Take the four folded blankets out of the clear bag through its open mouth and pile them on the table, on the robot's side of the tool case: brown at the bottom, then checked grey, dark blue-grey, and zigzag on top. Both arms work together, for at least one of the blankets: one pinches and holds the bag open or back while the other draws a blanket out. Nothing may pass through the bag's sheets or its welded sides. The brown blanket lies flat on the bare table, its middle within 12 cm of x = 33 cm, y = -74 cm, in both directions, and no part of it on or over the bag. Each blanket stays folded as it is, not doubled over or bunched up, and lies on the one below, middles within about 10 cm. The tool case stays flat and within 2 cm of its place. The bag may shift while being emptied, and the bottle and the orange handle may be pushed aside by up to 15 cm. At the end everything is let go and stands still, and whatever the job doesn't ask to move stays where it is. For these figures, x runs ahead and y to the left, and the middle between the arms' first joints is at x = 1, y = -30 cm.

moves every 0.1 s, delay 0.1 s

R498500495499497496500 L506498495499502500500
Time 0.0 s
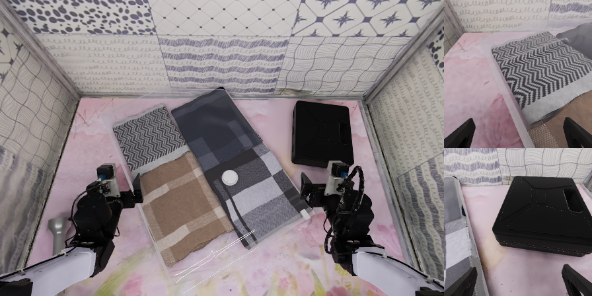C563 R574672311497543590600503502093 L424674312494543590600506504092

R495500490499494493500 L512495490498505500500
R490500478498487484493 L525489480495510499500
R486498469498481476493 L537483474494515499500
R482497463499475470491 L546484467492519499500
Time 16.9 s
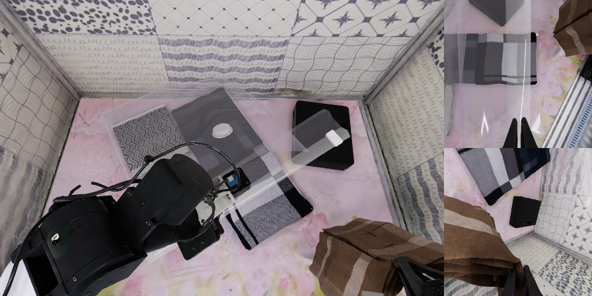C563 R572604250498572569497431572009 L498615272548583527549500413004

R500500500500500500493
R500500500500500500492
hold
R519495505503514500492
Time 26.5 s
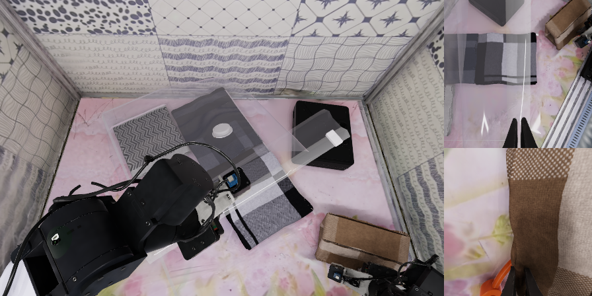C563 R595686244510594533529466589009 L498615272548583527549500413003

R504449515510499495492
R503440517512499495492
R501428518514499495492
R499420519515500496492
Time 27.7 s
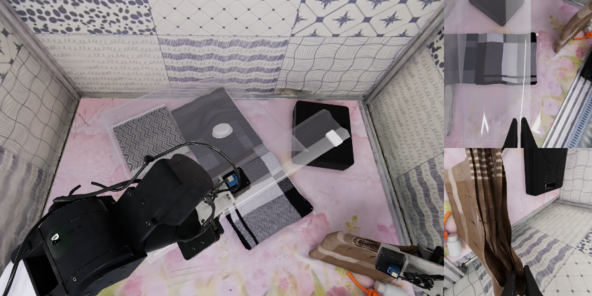C563 R593619256518579559522439576009 L498615272548583527549500413003

R510430546519502495492
R514435553519502494492
R520444565520503494492
R523446576523503493492
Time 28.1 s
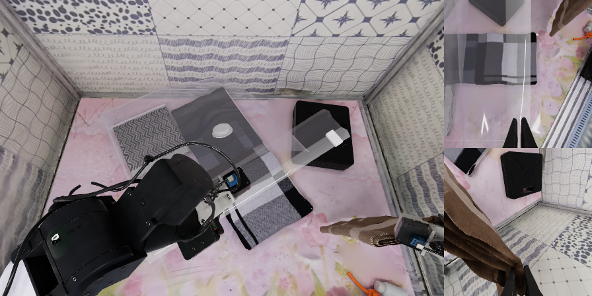C563 R594604268517576563521435573009 L498615272548583527549500413003

R528453586524502492492
R530457592526502492492
R532458594527501491492
R530454595529501491492
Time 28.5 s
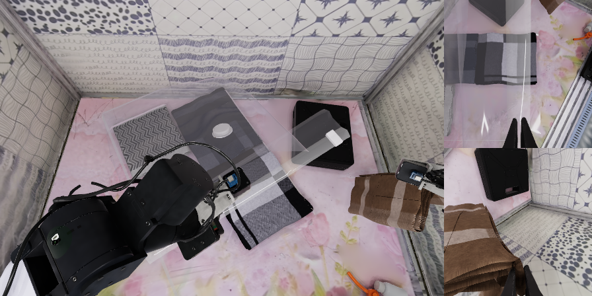C563 R601604291518574565521433571009 L498615272548583527549500413003

R530450597529500490492
R529449597529500491492
R529448594529500491492
R528450589528500491492
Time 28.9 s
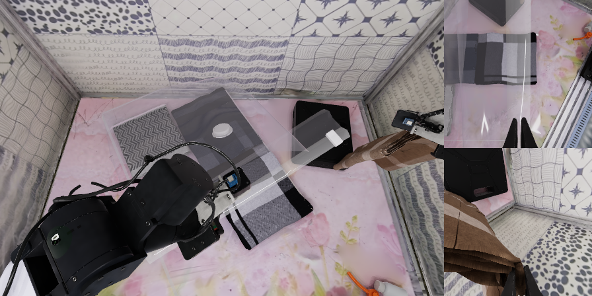C563 R611605318520568571520426565009 L498615272548583527549500413003

R523454573525500492492
R519458560523500493492
R512464537520500494492
R508468521517500494492
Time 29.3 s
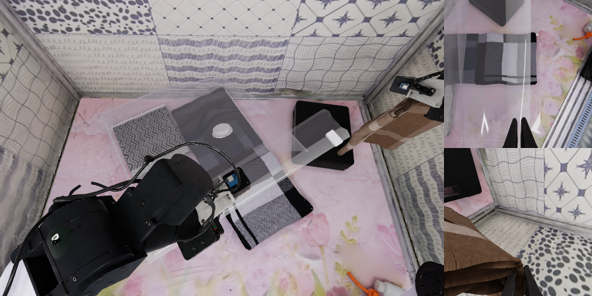C563 R618606338522562576518421559009 L498615272548583527549500413003

R503476499514500495492
R500485484511500496492
R495492461507500497492
R492493449506500497492
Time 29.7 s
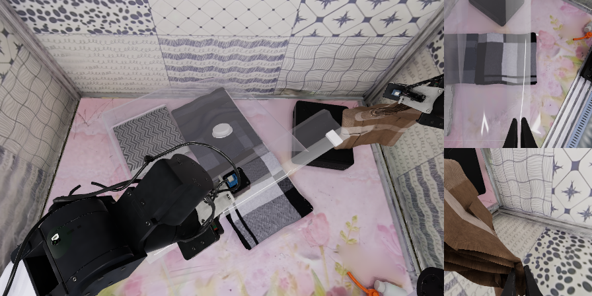C563 R617614336521564573519424562009 L498615272548583527549500413003

R491494444506500496492
R492497444506500496492
R493507448505500496492
R494517451504499497492
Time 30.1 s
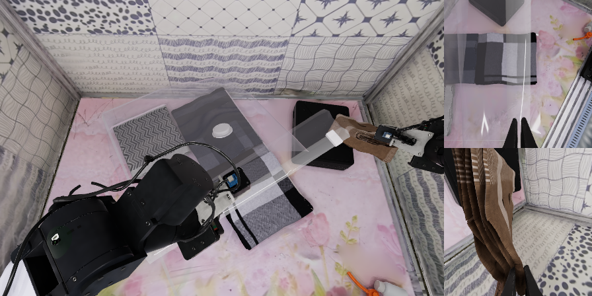C563 R611625314520573566522432569009 L498615272548583527549500413003

R494525455502499498492
R495529458502498498492
R494530460502498498492
R493533461501497498492
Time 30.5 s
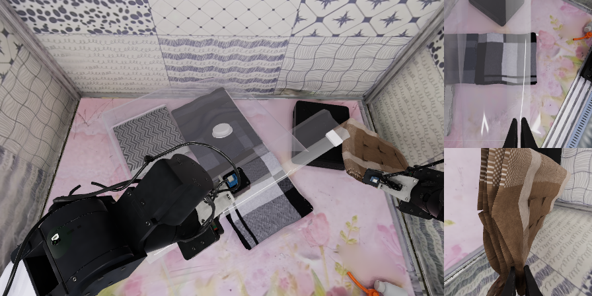C563 R607642292519581555527442577009 L498615272548583527549500413003

R492534462501496499492
R493536463501496499492
R494538463501497499492
R493540463500496499492
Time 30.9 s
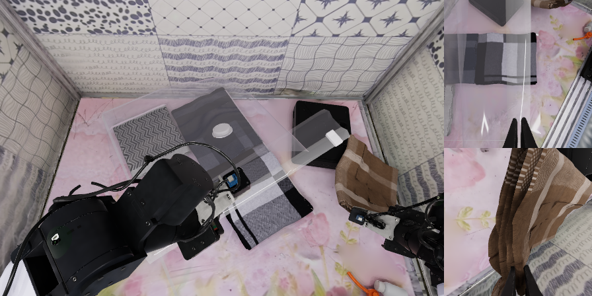C563 R603660273515588544529453583009 L498615272548583527549500413003

R493539465500496499492
R494537467500496499492
R495531472501496498492
R496528475502496498492
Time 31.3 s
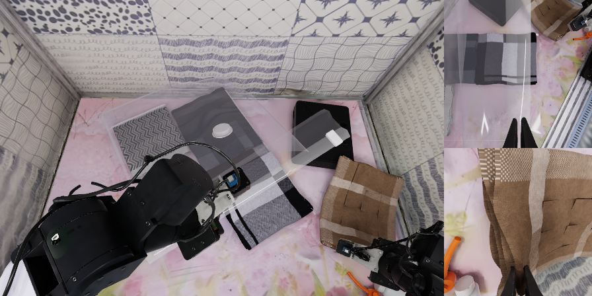C563 R598677256511593534532464588009 L498615272548583527549500413003

R497521482503496497492
R498516486503496498492
R500509492504496498492
R500506495504496498492
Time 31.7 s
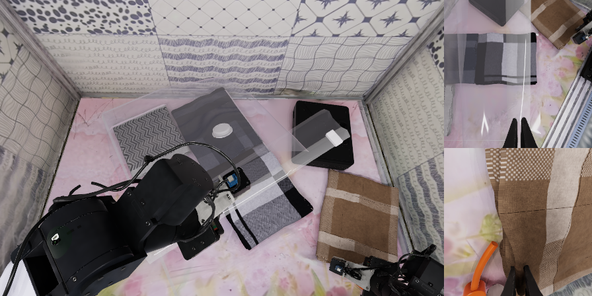C563 R596685247511594531532467589009 L498615272548583527549500413003

R500503500504496498492
R500500504504496498492
R502498506504497498492
R502498506504497498492
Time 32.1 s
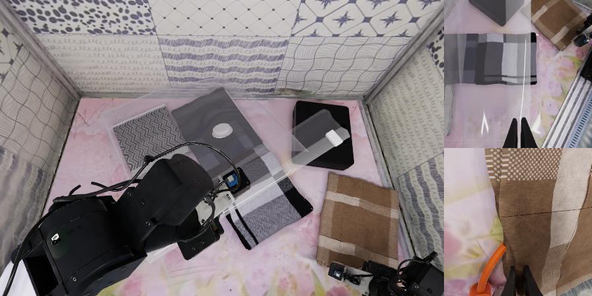C563 R596687245511594531531467589009 L498615272548583527549500413003

R502498506504497498492
R502498506505497498492
R502498506504498498492
R501498506504498499492
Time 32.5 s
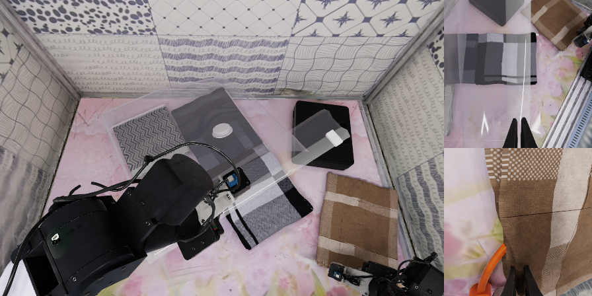C563 R596687245511594532529466589009 L498615272548583527549500413003

R501497506503499499492
R502498505
R502498504
R502498503
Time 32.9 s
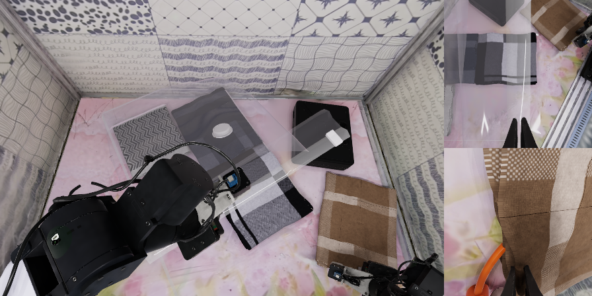C563 R596687245511594534528465589009 L498615272548583527549500413003

R501499502
hold
hold
hold
